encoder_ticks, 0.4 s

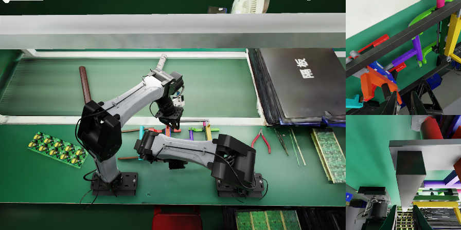R joints 74 114 83 -89 9 -16, 94 -42 91, 1 -52 -85, 100 3 -1, 24. L joints -37 113 92 -80 29 -12, 216 6 128, -42 -29 -86, -28 -86 42, 21. Camera 3 5 773, 38 2 -92, 1 -100 -2
2889,3342,2987,1034,2150,1864,24,1627,3329,3091,1141,2379,1906,21

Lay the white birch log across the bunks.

2899,3349,3070,970,2148,1873,24,1627,3329,3091,1141,2379,1906,22
